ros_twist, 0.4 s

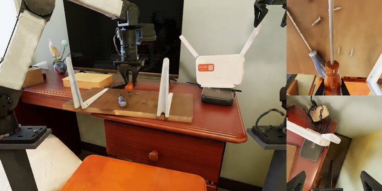R 278 -447 310, 45 0 -89, -1 -100 0, 95. L 221 65 102, 0 -1 -100, -14 -99 1, 22. Camera -408 1 289, 94 2 -35, 2 -100 -1

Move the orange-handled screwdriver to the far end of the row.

right_twist: {linear: {x: 0.000, y: 0.000, z: 0.000}, angular: {x: 0.00, y: 0.00, z: 0.00}}
right_gripper: {position: 0.095}
left_twist: {linear: {x: -0.038, y: -0.109, z: -0.004}, angular: {x: 0.00, y: 0.00, z: -0.11}}
left_gripper: {position: 0.000}
